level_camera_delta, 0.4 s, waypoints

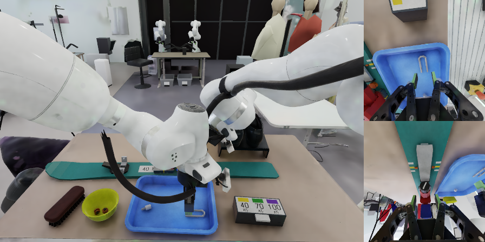R 25 499 651, -60 80 -2, 3 0 -100, 55. L 24 541 441, 0 100 0, -5 0 -100, 42. Camera 590, 0 47 88, 100 0 0

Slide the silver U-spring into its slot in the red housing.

R479529500500500500499 L501534503500502500501
